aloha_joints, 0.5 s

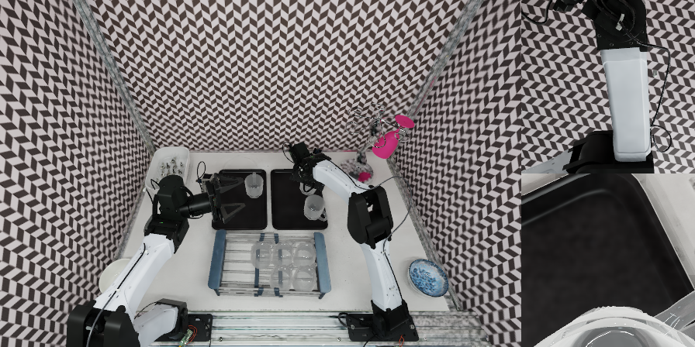R joints 24 133 114 -49 23 45, 513 -142 74, 46 -21 -86, -42 -91 -1, 91. L joints -9 65 44 12 61 -95, 288 116 301, 34 -94 -8, 25 1 97, 91. Camera -112 52 887, 63 0 -78, 0 -100 0
[-0.156, 1.130, 0.769, 0.209, 1.058, -1.661, 0.99, 0.426, 2.321, 1.995, -0.857, 0.395, 0.787, 1.00]

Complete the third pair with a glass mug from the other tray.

[-0.202, 1.129, 0.769, 0.210, 1.050, -1.662, 1.00, 0.426, 2.321, 1.995, -0.857, 0.396, 0.787, 0.34]
